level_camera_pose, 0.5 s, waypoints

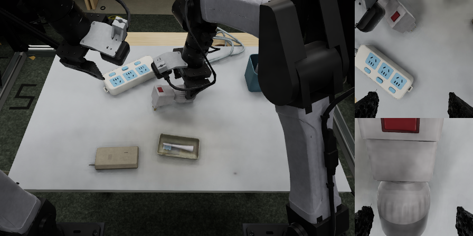R 22 515 454, -20 98 -5, -38 -3 93, 77. L -150 377 395, 30 94 13, -37 24 -90, 66. Camera 567, 1 83 56, 100 -1 0
R505629364480598495462497593077 L463594349530594513463524410066

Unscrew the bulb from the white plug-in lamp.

R505633361481598492463501593078 L463594349530594514463525411066
